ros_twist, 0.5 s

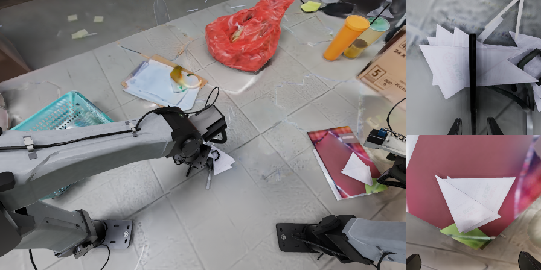R 180 -522 90, -2 0 -100, 75 -66 -1, 92. L 218 40 46, 11 -5 -99, -35 -94 1, 25. Camera 58 7 558, 43 0 -90, 2 -100 0

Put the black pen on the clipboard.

right_twist: {linear: {x: 0.000, y: 0.000, z: 0.000}, angular: {x: 0.00, y: 0.00, z: 0.00}}
right_gripper: {position: 0.092}
left_twist: {linear: {x: -0.002, y: 0.000, z: -0.034}, angular: {x: 0.00, y: 0.00, z: 0.00}}
left_gripper: {position: 0.026}
